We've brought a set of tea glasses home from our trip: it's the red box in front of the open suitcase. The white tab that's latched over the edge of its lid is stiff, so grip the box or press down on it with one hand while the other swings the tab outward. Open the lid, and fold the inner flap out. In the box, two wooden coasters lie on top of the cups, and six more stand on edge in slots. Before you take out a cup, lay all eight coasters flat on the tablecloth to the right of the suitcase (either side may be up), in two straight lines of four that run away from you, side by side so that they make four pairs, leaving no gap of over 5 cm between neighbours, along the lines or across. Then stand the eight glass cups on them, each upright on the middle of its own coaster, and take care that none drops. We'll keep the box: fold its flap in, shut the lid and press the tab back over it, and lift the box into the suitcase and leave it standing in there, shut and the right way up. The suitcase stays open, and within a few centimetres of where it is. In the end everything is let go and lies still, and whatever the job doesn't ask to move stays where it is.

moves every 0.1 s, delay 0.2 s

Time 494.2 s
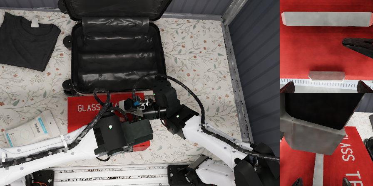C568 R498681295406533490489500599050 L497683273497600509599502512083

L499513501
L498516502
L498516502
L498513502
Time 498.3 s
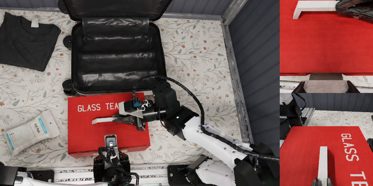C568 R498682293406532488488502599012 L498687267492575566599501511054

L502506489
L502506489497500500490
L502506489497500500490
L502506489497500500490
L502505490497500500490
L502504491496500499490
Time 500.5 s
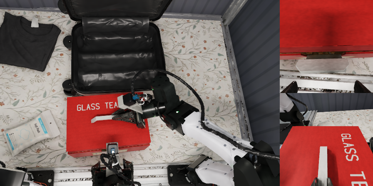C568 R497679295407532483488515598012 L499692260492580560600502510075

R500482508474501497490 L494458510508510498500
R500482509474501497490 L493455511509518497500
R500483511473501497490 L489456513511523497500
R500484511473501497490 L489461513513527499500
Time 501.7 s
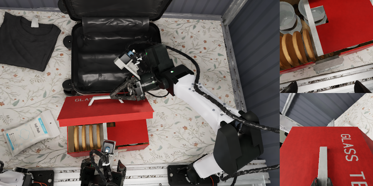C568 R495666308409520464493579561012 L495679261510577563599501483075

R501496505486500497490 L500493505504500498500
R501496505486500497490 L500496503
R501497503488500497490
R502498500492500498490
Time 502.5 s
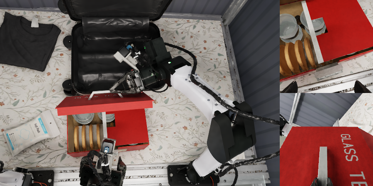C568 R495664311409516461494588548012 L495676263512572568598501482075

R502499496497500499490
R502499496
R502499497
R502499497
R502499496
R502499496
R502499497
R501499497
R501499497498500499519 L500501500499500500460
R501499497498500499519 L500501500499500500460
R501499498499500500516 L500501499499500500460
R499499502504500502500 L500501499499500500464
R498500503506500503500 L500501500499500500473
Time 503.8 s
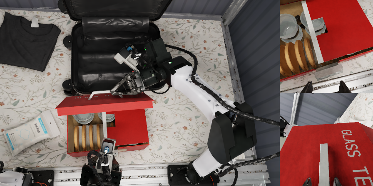C568 R495664310410516460498591542029 L495676263512572568598501482032

R498501504506500503500 L500501500499500500495
R498500504505500502500
R498499503504500502500
R499499502503500501500
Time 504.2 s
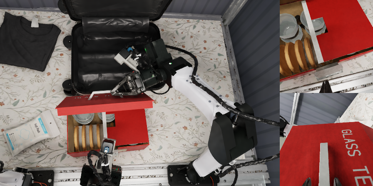C568 R495664310410516460497590543029 L495676263512572568598501482000

R512496508
R525494514
R536493516500505499500
R542501508498510497500
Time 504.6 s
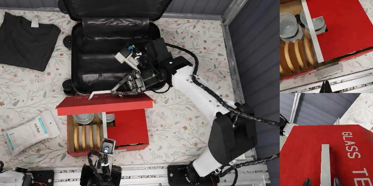C568 R496663312409516461495588547029 L495676263512573567598501482000

R545505494495513495500
R544499492498516495500
R543495496502518494500
R542498501502519493500
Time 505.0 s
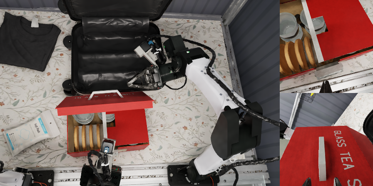C568 R510662316405517473502587548029 L495676263512573567598501482000

R540503503501521492500
R540508502499522492500
R531512489498520497500
R522513479498517502500
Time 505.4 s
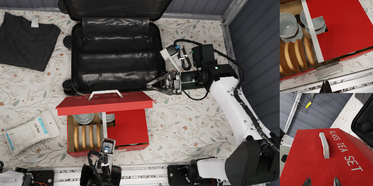C568 R524658315402520494515585551029 L495676263512573567598501482000

R512515471498515505500
R506511471499514508500
R492500481500512508500
R481490493500510507500
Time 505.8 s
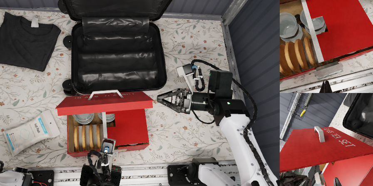C568 R532663304402518512522585547029 L495676263512573567598501482000

R471479513499508504500 L498503506501508499500
R468477527498508503500 L496505513502516498500
R477478543498509502500 L496505519503523497500
R485475553500510501500 L502502521503526495500
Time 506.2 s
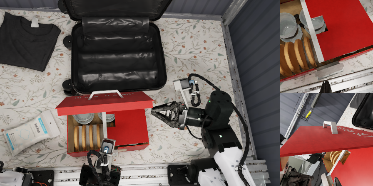C568 R525662296402512515518586548029 L494677264514573567597502478000

R492472558503509501500 L509503519504529494500
R494475556505508501500 L513504517504531494500
R496481555505506500500 L516503516504532494500
R496487555505506500500 L518500515504533493500
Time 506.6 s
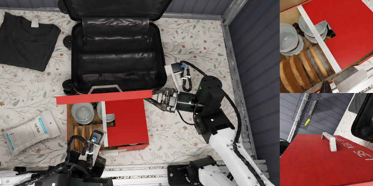C568 R520658308402513516519589542029 L487681271529571564591501458000

R496493556505505500500 L519498514504534492500
R497498554506505500500 L519497514505535492500
R497504553506504500500 L520495513505536491500
R497507551507504500500 L520493512506538490500
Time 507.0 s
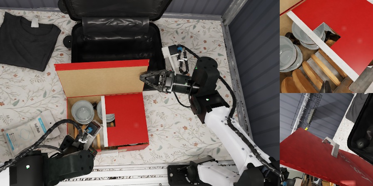C568 R517657323403513518519589540029 L484685278545571555578500437000

R497512549507503500500 L520491511506539489500
R497516547507503500500 L520490510507540488500
R497518543507503500500 L520488509507538487500
R498517537507503500500 L520488507507536488500
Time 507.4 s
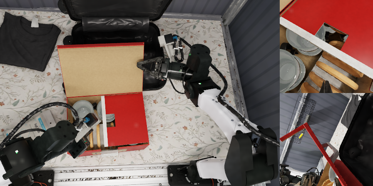C568 R516662336403513519520590540029 L482689285558571541560498420000

R498514531507503500500 L519487505508532488500
R500506523508503500500 L519484502508525489500
R500505521507503500500 L518480503508521488500
R500506519507503500500 L516479506508517489500
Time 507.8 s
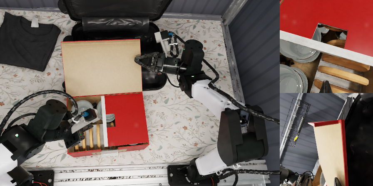C568 R514669344403513519520590540029 L482692288569569524537495407000

R500508520505503500500 L513480510507515490500
R500510519504503500500 L513480511507513490500
R501508518504503500500 L513480510507512490500
R501506517504503500500 L512481509506511491500
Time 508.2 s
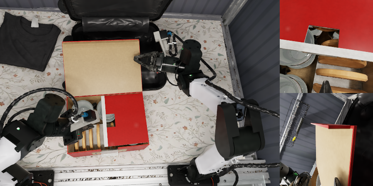C568 R514672346403512519519589542029 L482693288573566515525495403000

R501506517504503500500 L511481510506511491500
R500507517504503500500 L511481511506510492500
R500505516503503499500 L510483509505508492500
R500503514503504499500 L510483506504506493500
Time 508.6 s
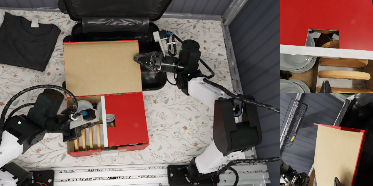C568 R514674348402512519519588543029 L482693290576564511517496402000

R501501513503504499500 L510484505503505493500
R501502512503504499500 L510484506503504493500
R501502512503504499500 L510484506503504493500
R501502512503504499500 L508486506503503494500
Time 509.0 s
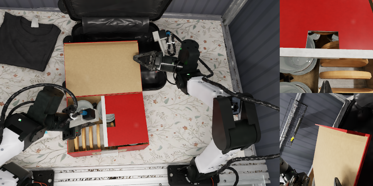C568 R514675348402512519519588543029 L483692290577563509514497401000

R501502511502503499500 L506489505503502496500
R501502509502503500500 L504494503502501497500
R501501505 L502497502
R501501502
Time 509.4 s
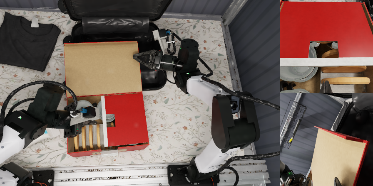C568 R514675350403512521520587544029 L485689291580559508511499401000

hold
hold
R500502499
R500502498 L499502500
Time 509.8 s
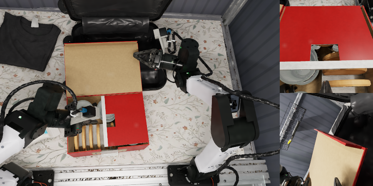C568 R514675352403511523521586546029 L485688291581558508510500401000

R500502498
R500502498
R500502498
R500502498
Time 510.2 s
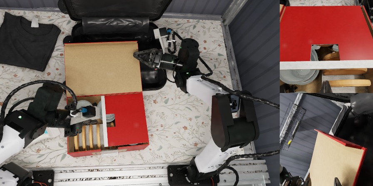C568 R514675352403511523521587546029 L485688291581558508510500401000

R500502499
hold
hold
hold
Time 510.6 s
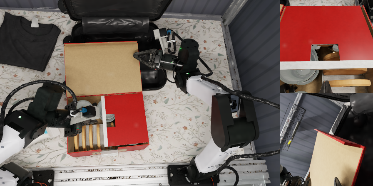C568 R514675352403511523521587545029 L485688291581558508510500401000

R509490500 L502511502
R518480501 L504521504
R525476498501498496500 L508524504
R526469493505496492500 L511520503500499501500
R523469486509492486500 L515510504
R521478480509490481500 L518506504
